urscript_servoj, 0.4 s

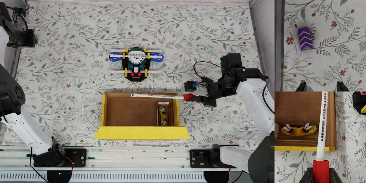R joints 1 81 53 -62 -40 -89, 222 -194 111, 1 64 -77, 100 0 1, 26. L joints 20 122 101 -48 6 17, 470 460 91, 38 2 -92, 4 -100 -1, 39. Camera -6 11 867, 31 -1 -95, 1 -100 1
servoj([0.0093, 1.4143, 0.9305, -1.0836, -0.6972, -1.5533]) # right
rq_move(183) # right
servoj([0.3534, 2.1299, 1.7621, -0.8432, 0.1008, 0.2959]) # left
rq_move(147) # left

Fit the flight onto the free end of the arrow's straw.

servoj([0.0127, 1.4128, 0.9280, -1.0871, -0.6990, -1.5481]) # right
rq_move(204) # right
servoj([0.3721, 2.2069, 1.7679, -0.6477, 0.0777, 0.1835]) # left
rq_move(146) # left
